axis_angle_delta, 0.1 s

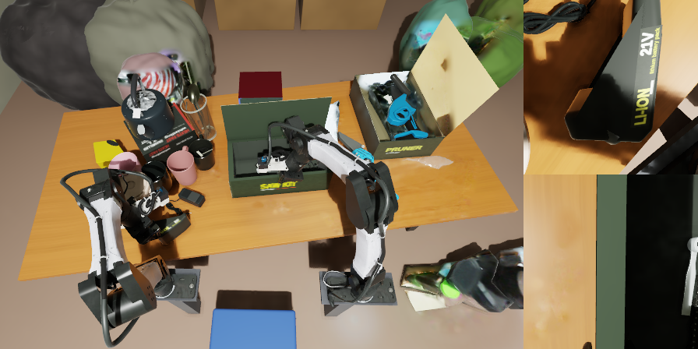R 334 -60 100, -1 40 -92, 99 12 4, 16. L 149 342 128, 13 -13 -98, -70 -71 1, 91. Camera -190 -26 978, 52 3 -85, 2 -100 -2

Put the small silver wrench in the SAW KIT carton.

right position: -1.1 0.1 0.6; rotation: 0.20 0.19 0.96 2.8; gripper: 3.6
left rotation: -0.26 -0.41 -0.87 0.1; gripper: 9.1
